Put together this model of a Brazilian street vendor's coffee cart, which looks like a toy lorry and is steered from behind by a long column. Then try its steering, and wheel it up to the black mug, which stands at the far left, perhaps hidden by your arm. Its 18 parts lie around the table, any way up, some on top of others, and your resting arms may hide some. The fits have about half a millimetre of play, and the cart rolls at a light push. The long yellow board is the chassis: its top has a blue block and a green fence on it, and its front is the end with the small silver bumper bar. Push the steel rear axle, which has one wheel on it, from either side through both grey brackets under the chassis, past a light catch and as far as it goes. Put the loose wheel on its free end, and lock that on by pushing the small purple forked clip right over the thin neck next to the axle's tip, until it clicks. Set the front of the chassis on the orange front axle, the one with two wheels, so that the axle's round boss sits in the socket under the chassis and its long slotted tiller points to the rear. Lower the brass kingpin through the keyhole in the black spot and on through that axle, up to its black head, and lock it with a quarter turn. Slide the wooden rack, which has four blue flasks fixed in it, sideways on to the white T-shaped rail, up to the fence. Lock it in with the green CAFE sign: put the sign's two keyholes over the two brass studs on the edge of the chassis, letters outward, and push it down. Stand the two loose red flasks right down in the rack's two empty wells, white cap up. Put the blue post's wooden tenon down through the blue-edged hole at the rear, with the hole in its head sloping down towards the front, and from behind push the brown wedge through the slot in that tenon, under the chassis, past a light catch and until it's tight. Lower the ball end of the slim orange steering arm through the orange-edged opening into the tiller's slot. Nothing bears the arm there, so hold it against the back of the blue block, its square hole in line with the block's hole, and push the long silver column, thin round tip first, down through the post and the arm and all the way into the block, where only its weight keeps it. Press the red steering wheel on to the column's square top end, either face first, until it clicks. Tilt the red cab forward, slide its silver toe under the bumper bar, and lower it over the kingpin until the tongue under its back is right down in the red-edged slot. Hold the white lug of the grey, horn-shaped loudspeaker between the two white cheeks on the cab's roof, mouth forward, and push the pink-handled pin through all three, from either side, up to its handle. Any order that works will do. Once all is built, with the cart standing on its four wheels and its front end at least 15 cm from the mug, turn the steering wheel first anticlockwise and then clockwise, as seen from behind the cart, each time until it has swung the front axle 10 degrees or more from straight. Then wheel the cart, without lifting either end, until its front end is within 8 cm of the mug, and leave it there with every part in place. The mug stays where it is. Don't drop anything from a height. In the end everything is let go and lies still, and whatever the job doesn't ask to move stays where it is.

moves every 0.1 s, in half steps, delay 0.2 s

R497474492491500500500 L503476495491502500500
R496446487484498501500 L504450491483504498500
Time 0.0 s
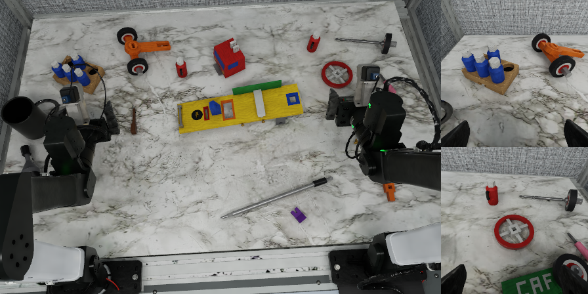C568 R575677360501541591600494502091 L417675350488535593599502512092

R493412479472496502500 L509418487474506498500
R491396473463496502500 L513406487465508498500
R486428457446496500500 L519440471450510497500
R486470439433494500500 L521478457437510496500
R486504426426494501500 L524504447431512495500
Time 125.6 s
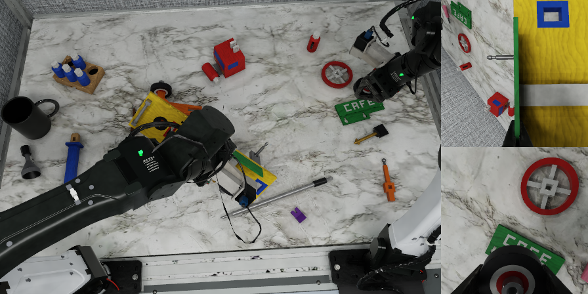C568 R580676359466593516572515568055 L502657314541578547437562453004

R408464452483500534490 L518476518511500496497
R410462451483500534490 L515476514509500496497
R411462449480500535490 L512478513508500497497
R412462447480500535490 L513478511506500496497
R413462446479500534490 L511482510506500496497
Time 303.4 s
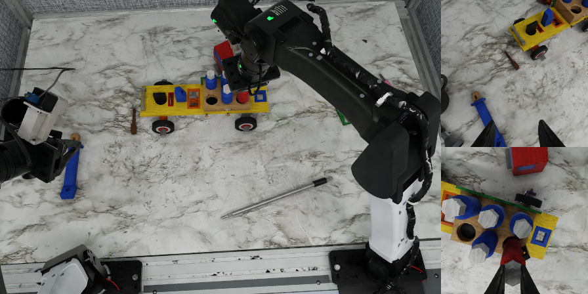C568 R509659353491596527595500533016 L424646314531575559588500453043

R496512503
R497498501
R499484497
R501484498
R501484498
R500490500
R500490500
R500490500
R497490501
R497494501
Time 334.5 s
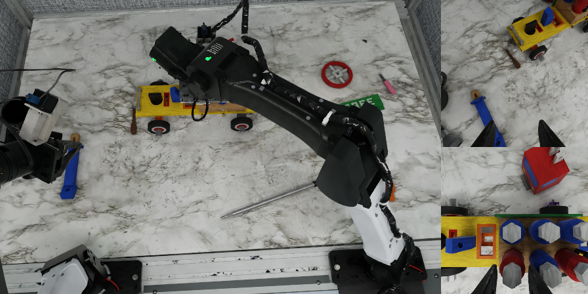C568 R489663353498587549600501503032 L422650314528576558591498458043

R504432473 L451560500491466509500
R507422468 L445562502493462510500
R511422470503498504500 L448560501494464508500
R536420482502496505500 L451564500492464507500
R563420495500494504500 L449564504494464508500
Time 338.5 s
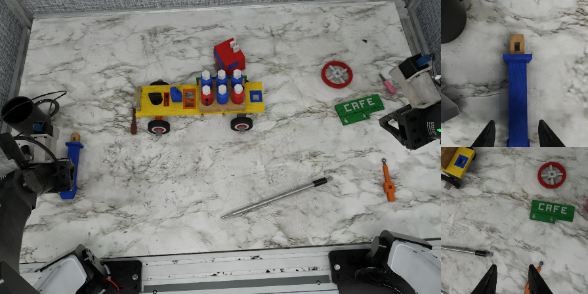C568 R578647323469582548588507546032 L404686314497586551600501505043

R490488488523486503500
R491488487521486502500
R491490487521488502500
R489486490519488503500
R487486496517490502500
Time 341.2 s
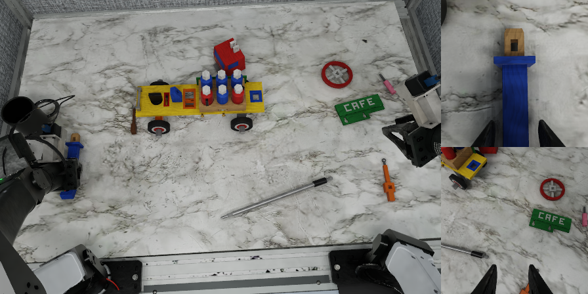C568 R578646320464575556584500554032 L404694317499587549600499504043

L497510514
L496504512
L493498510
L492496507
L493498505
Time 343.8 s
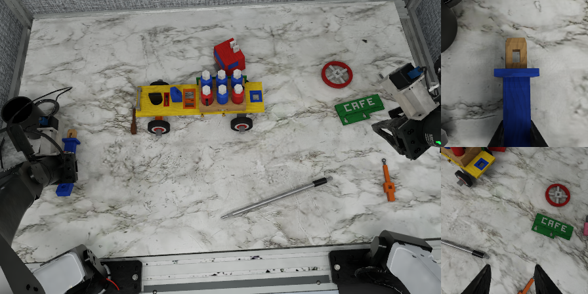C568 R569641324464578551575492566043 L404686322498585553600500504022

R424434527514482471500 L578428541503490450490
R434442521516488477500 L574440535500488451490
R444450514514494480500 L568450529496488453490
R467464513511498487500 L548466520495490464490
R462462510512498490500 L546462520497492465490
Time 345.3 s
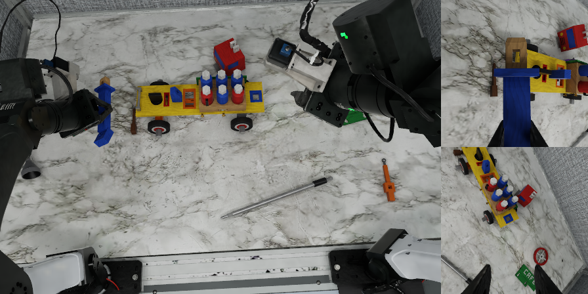C568 R529616327465575557541458581043 L435660339540576552583446514022

R448454492516496504500 L550458512492496471490
R453456490515498505500 L549458509488496470490
R448458483517498506500 L553458506485496468490
R430448474519494507500 L563452509483498467490
R447458485514498507500 L551460505487500473490
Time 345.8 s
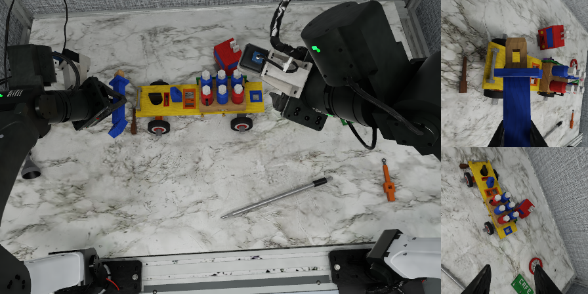C568 R518611323461571559535452580043 L444655341550572548574436519022

R446462491516500508500 L552460503485498472490
R439468492516500508500 L555458501479498470490
R424464487517498511500 L564454501478500467490
R442466496514500512500 L575446497476502463490
R470468505510504512500 L580444493470500462490
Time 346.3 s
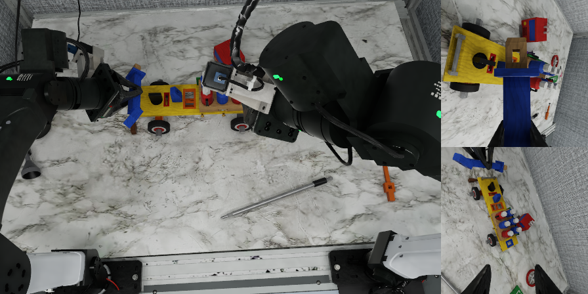C568 R504607317456566561528446579043 L456649343562567540562426526022

R491470509508506511500 L568452494473500469490
R494468508507506513500 L570452490470502467490
R494474508506506510500 L570452486465502467490
R492476507506506510500 L560456487470502471490
R493478505506504510500 L567452482467504472490
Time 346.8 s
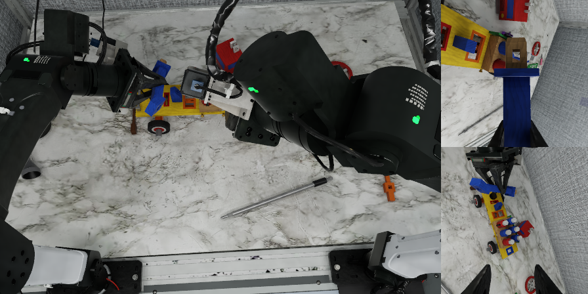C568 R501605317456565562529444578043 L470642342574561529549422538022

R492486503504502506500 L569450478461504470490
R494494499 L559456480468504475490
R496498498 L563456476463504475490
L565452472459506475490
L556458477464506478490
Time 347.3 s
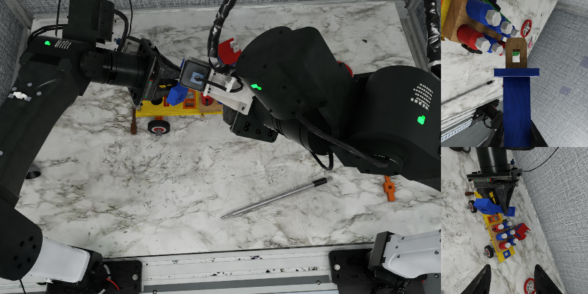C568 R500603318455561565532444576043 L482635340582554517540424551022

L554458473463506479490
L548462470462506481490
L549460473464506482490
L538466477471506486490
L529470478473504487490
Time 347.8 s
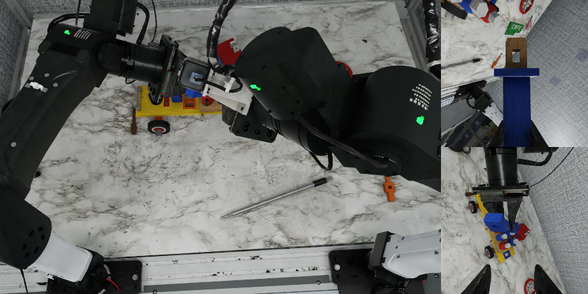C568 R500603318455561565532444576043 L493630336588547503535431563022

L522474482476504490490
L525474481478504491490
L524474483480506490490
L520476483482506491490
L516478486482504491490
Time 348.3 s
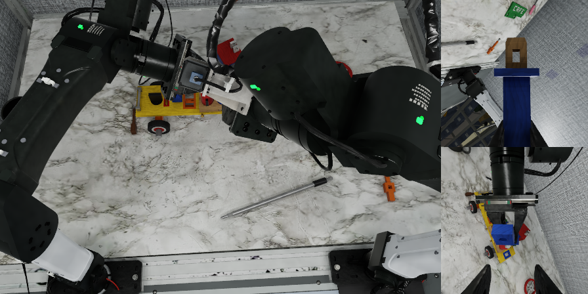C568 R500603318455561565532444576043 L498627333590544497533437570022

L516480486484504492490
L519478485484504492490
L515480487487504494490
L511482492490504493490
L504484496494502495490
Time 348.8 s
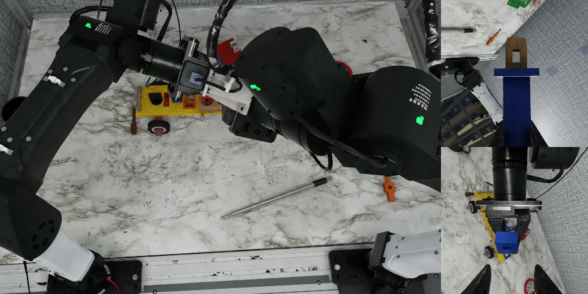C568 R500603318455561565532444576043 L502625331591541492533442574022

L502486496494502495490
L502486496496502496490
L502486496496502496490
L500488496496502496490
L500492496
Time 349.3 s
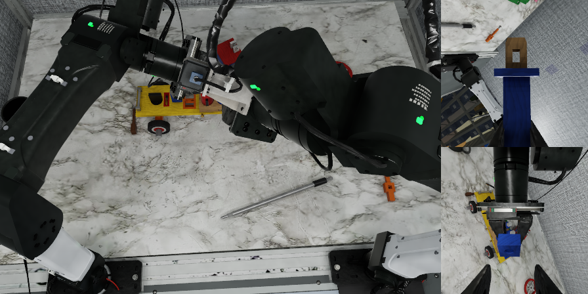C568 R500603318455561565532444576043 L502624331591540491533443575022

hold
hold
hold
hold
hold
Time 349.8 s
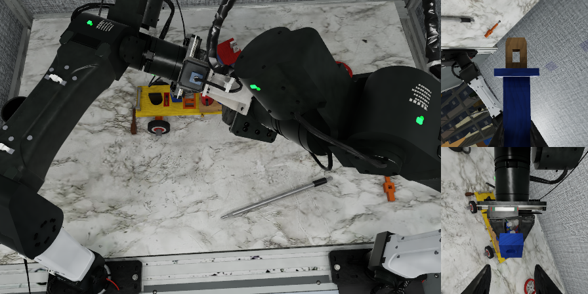C568 R500603318455561565532444576043 L502623330592539489533444576022

R493512510
R487522518499498502500
R486522520
R482528522
R482524522
R482524522
R483526521
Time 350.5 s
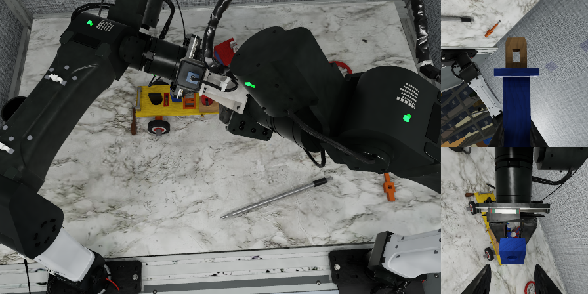C568 R499605319454561564532444576043 L502623330592539489533444576022

R487520518
R488520516
R488520519
R488522519
R488522519
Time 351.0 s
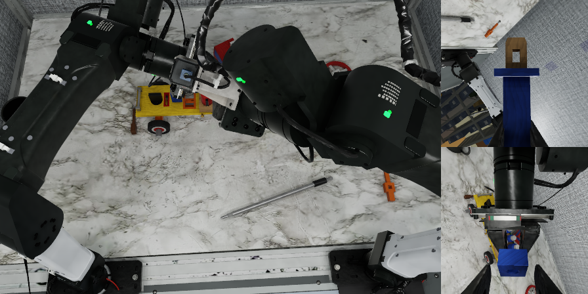C568 R496607322453561564532444576043 L502623330592539489533444576022

R493520514
R495516511
R497514510
R497512510
R498514508
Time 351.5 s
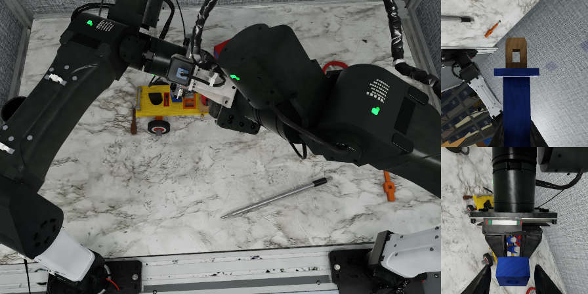C568 R495608323453561564532444576043 L502623330592539489533444576022

R498514508
R499512506
R498504504
hold
hold
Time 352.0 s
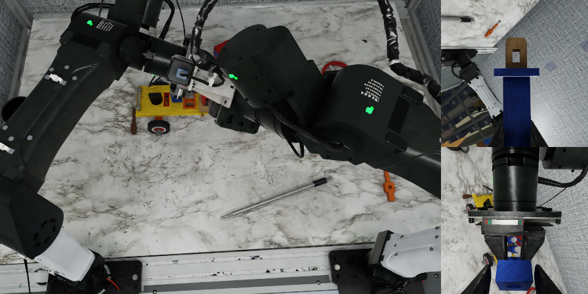C568 R495610324454561564532444576043 L502623330592539489533444576022

R500502500500500500460
R500502500500500500460
R500502500498500499473
R500502500498500499472
R500502500498500499472
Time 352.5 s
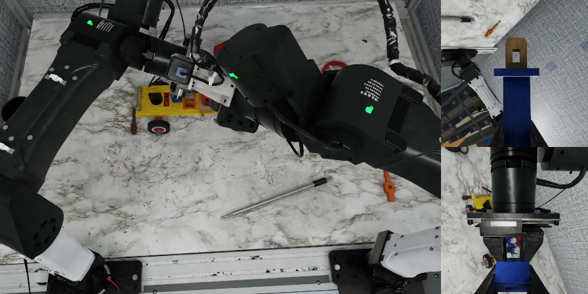C568 R495610324453561564532444576028 L502623330592539489533444576022

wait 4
L500500500502500501517
L500500500502500501517
L499500502502500501515
R505490498
R505482498
R505484498
R505484498 L484496501
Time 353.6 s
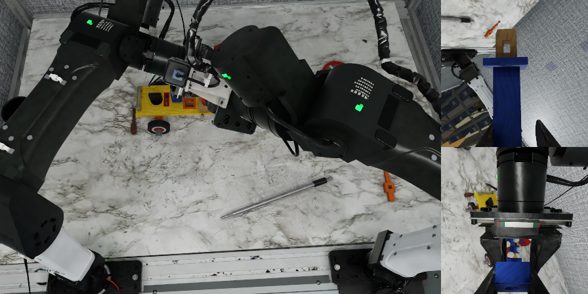C568 R494612324454563563531445578028 L502623330592539489533443576037

R505486498 L470492503
R504486497 L462490504
R504488497 L461492503
R504492497 L467494499494502499500
R503496499 L474496494492502498500
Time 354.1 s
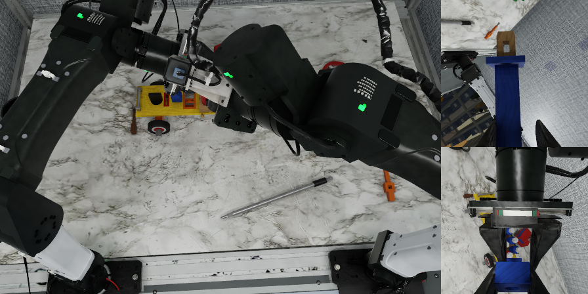C568 R494610324454562564532445577028 L498621332591540491533442574037

L479496492490504497500
L480496490490502497500
L481494493493502496500
L479494492493502496500
L486494493493502496500
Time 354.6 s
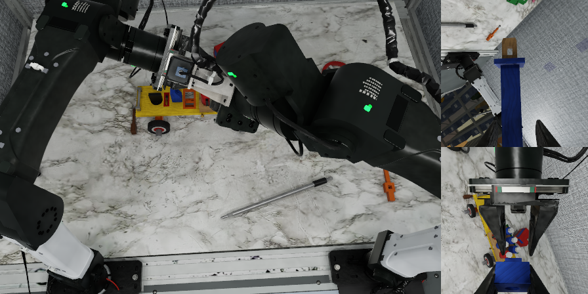C568 R495610324454562564532445577028 L494620332591541491533442575037

L492496494493502496500
L497498492493502496500
L497500492493502496500
L498498495493502496500
L498498495494502495500
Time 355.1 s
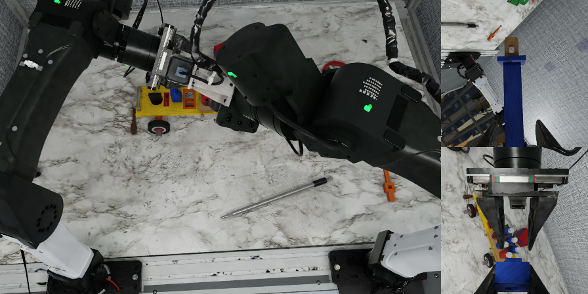C568 R495610324454562564532445577028 L492619332591541491534442574037

L497498496494502495500
L497500496
hold
hold
L500504500
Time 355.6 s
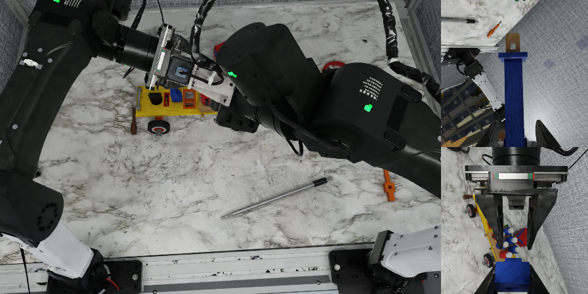C568 R495610324454562564532445577028 L492619332592539489533443575037

L500504500
L500504500
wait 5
R513476509497494501490 L487504503510498503500
R528452516492490503490 L475506505521498504500
R526454515493490501490 L475502505521498504500
R531476522483480494490 L464496505535498506500
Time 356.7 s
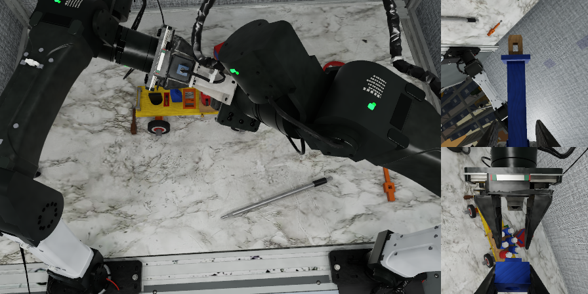C568 R497605325451561563533446578028 L491621332592539489533444576037

R534512530471466486490 L455490500547500508500
R525530526470468483490 L459488497543500508500
R522556529465464485490 L454488497548500511500
R510580521460454487490 L453494497552500512500
R501576516463458488490 L460498496545500513500
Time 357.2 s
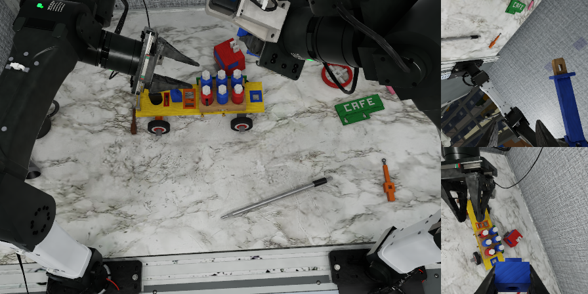C568 R506595334446562557530451582028 L485622333591541496533434567037

R503584526463464493490 L461494498545500513500
R496586521465464498490 L462492501547502514500
R499588529463464502490 L458498499548502515500
R505594540464470505490 L453498499547502517500
R501598538465472507490 L456496498549502518500
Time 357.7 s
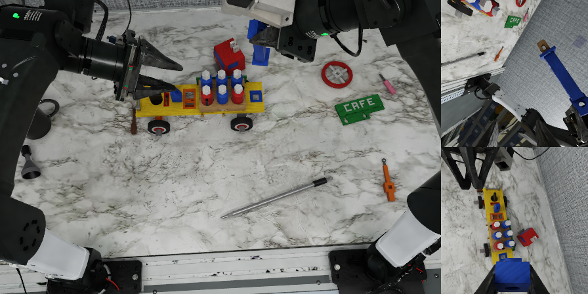C568 R511606343440572534513467594028 L476624333588547506537423551037

R500596531466472510490 L456496498549502518500
R496576513471476508490 L468496497539502515500
R496584516471478508490 L468496497538502517500
R499592515469480509490 L465496498542504519500
R505604522466482510490 L457500497543502521500
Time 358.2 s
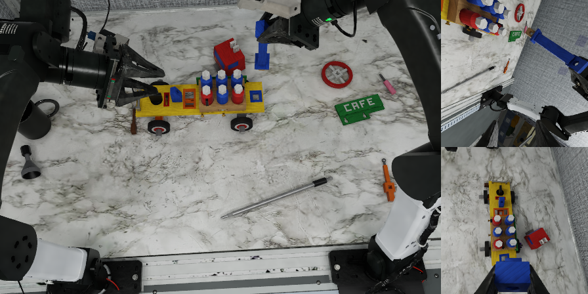C568 R514618352435573520505479598028 L469625332585550514543417537037

R508616524466486510490 L453500497548504524500
R505620521466486510490 L451500496549504527500
R500604509471486510490 L455500496546504525500
R494570504479488510490 L450504493550506529500
R492546494485490508490 L445508490553508533500
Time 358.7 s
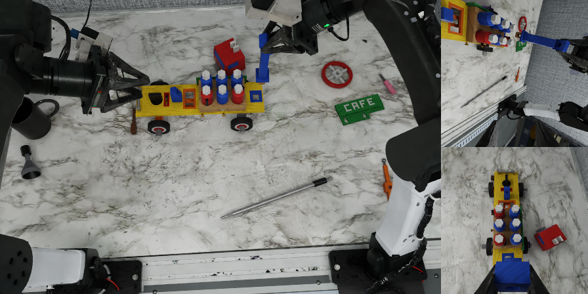C568 R517635359432573505500493600028 L461628331580555523552417519037

R490530488486492506490 L438512489555508538500
R491528487486494506490 L436512488557510542500
R494528486485494504490 L437514487556512546500
R494530486485494504490 L437514487555512547500
R496528487486496502490 L438516485554514549500
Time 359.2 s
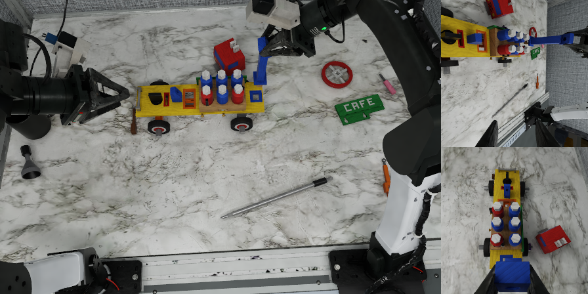C568 R516637360430571503498494600028 L450632327571561535566425497037

R499524488487498500490 L438518485551514550500
R499516493491498500490 L437518482549514554500
R500504496 L437518482547516554500
L438520480543516557500
L438522480542518559500
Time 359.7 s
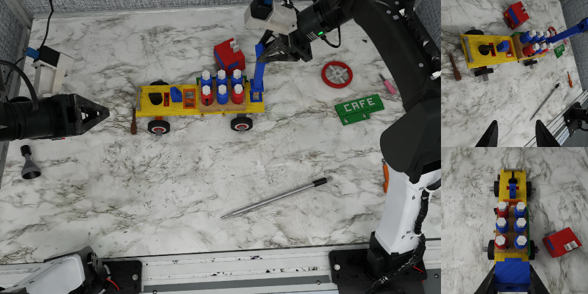C568 R515641358429570497495499600028 L439638322558567546581446476037

L443522480537518556500
R501496503 L448518483534516553500
R501496503 L456512489528514547500
R501496503 L469504496522510536500
R501496503 L471500499518508531500
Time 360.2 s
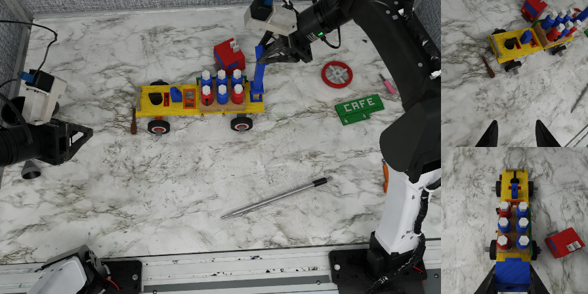C568 R515641358429570497495500600028 L430643317545572553588474461037

R501496503 L472500497517506529500
R501496503 L473502496515506528500
L475502496516504526500
L475500496514504525500
L475500496514504525500
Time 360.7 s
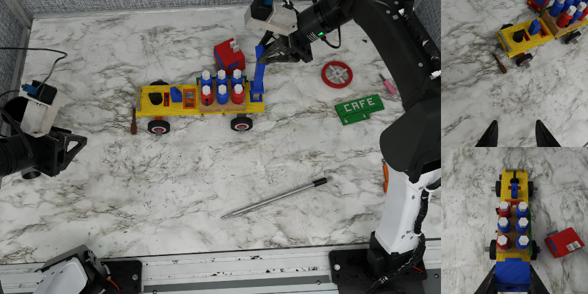C568 R516641358429570497495500600028 L427646315539574555589487456037

L476498499513504524500
L481496502511502519500
L485492504510502516500
L487490504509500513500
L488490505508498511500
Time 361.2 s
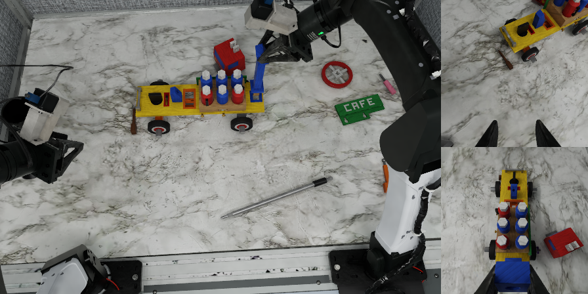C568 R516641358429570497495499600028 L425647314535575556588494453037

L488490505508498511500
L488490505508498511500
L491490504507498508500
L494494504504498504500
L496498503
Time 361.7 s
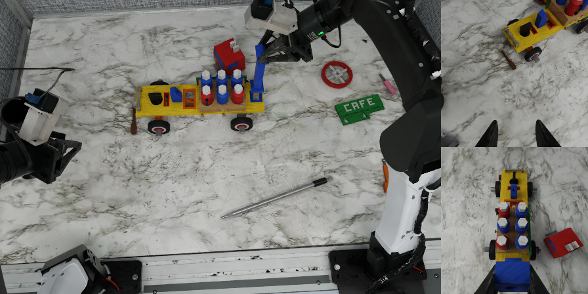C568 R516641358429570497495499600028 L424646314532574559588499453037

hold
hold
hold
hold
R500506500
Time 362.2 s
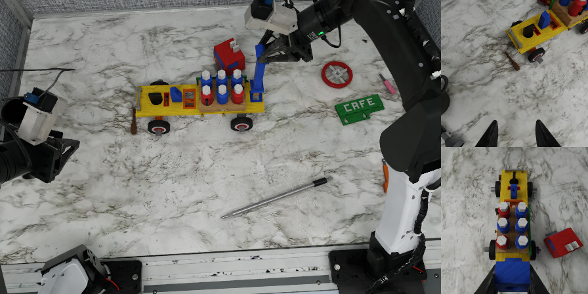C568 R516641358429570497495499600028 L424646314531574560588500453037

R502512501498502499490
R503518499
R504520497
R502516496
R501506498
hold
R502504496
R502504496
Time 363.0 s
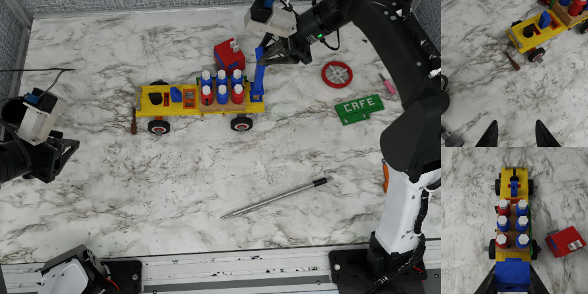C568 R516643358429570497495500600028 L424646314531574560588500453037

R502502496
R502494496
R501492498
R502492496
R502492496
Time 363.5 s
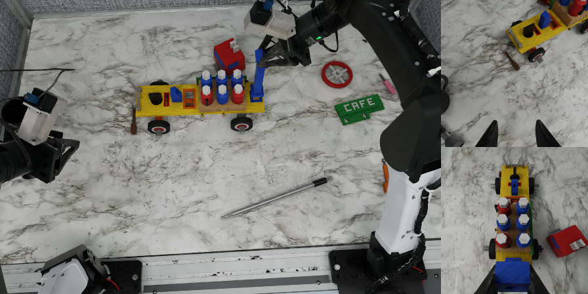C568 R516645358429571496496501600028 L424646314531574560588500453037

R501494498
hold
hold
hold
R500504500
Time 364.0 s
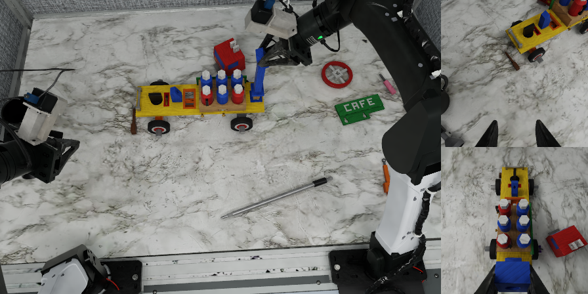C568 R516643358429570497496500600028 L424646314531574560589500453037

R499506502
R499508502
R499510502
R499512502
R500512500
R499512502
R499512502
R500508500
R500508500
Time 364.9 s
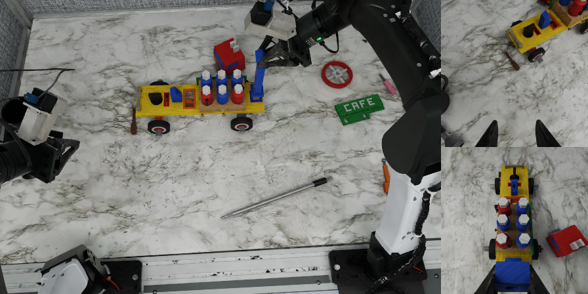C568 R516645358429570497496500600028 L424646314531574560589500453037

R500506500
hold
hold
R500508500
R500514500
R500516500
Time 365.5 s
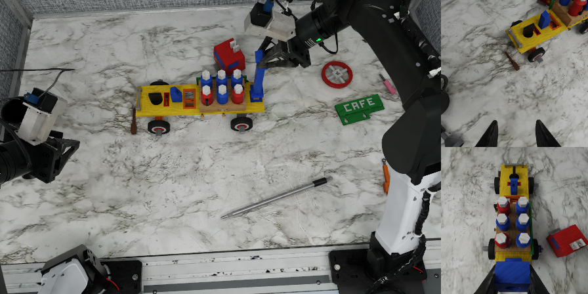C568 R516646358429570497496501600028 L424646314531574559589500453037

R500516500
R500510500
R500510500
R500512500
R500510500
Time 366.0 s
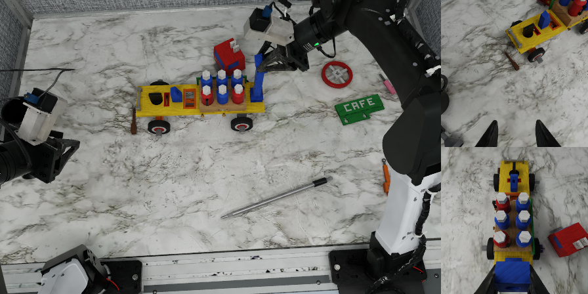C568 R516649358429571497496501600028 L424646314531574559588500453037

R500512500
R500512500
R501510498
R500510500
R500510500
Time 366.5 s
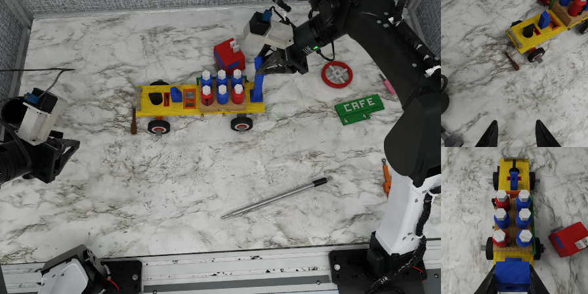C568 R516651358429570497496500600028 L424646314531574559588500453037

R499510502
R499510502
R499510502
R499510502
R499510502
R499510502
R500510500
R502510501
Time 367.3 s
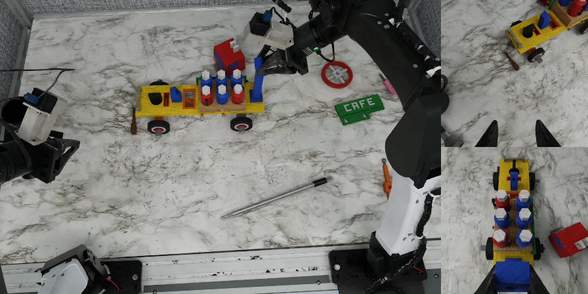C568 R516651358429570497496500600028 L424646314531574559588500453037

R502510501
R502510501
R502508501
R502508501
R502508501
R502508501
R504508502
R504508502
R502508501
R502508501
R502508501
R502506501
R500502500500500500490
R498500499
R498500499500500500516
R500500500500500500516
R500500500500500500515
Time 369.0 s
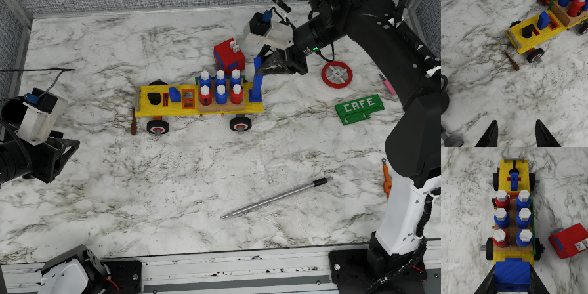C568 R516651358428570497496500600028 L424646314531574559588500453037

R495486497499498506500
R491474496502498510500
R491472496502498510500
R508454497502498510500
R529438496502498510500
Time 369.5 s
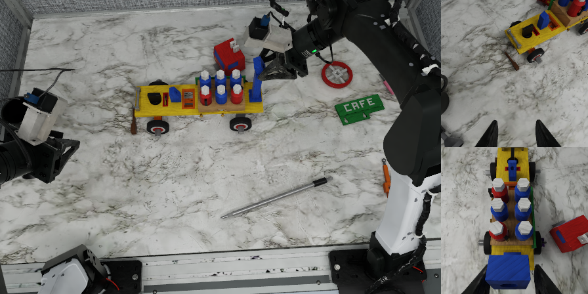C568 R517654359432573497497501600043 L424646314531574559588500453037

R543420495503500508500
R552418490
R532410453497506496500
R512398421496512487500
R494396394495522475500
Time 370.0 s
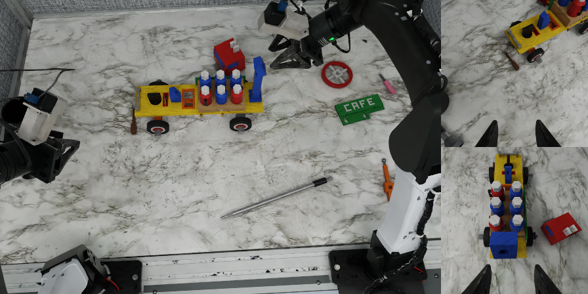C568 R524644360430572501499498600043 L424646314531574559588500453037

R485394386498530468500
R483414404501542467500
R487442431501552467500
R485470463502562470500
R480488486504566473500
